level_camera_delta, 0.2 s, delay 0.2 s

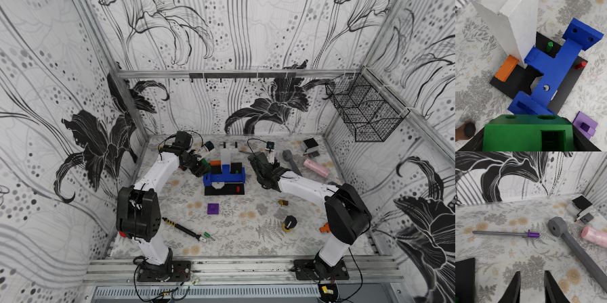R 192 724 550, 30 48 83, 95 -9 -29, 27. L -113 730 524, 46 82 33, 56 2 -83, 66. Camera 895, 0 77 64, 100 1 0

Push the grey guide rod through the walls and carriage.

R532518540471503508496 L569479505500531496459
